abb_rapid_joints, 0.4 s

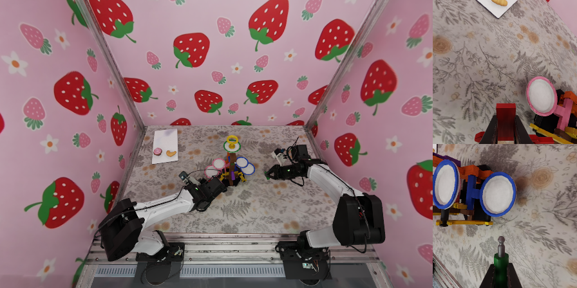R joints 3 84 55 -39 -36 2, 308 -194 117, 28 60 -75, 21 -80 -56, 13. L joints -53 80 47 -35 -44 -93, 263 152 113, 72 21 -66, 58 -70 41, 17. Camera -118 62 886, 63 0 -78, -1 -100 -1
T_ROB_R: MoveAbsJ [3.2,83.7,54.9,-39.4,-35.6,2.1], vmax, fine, tool0;
T_ROB_R: g_MoveTo 12.6;
T_ROB_L: MoveAbsJ [-52.6,79.8,46.7,-35.3,-44.5,-93.4], vmax, fine, tool0;
T_ROB_L: g_MoveTo 17.1;

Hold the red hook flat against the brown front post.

T_ROB_R: MoveAbsJ [1.7,86.7,54.0,-40.7,-22.3,-6.4], vmax, fine, tool0;
T_ROB_R: g_MoveTo 0.0;
T_ROB_L: MoveAbsJ [-44.2,78.4,47.6,-41.2,-30.0,-91.5], vmax, fine, tool0;
T_ROB_L: g_MoveTo 0.0;
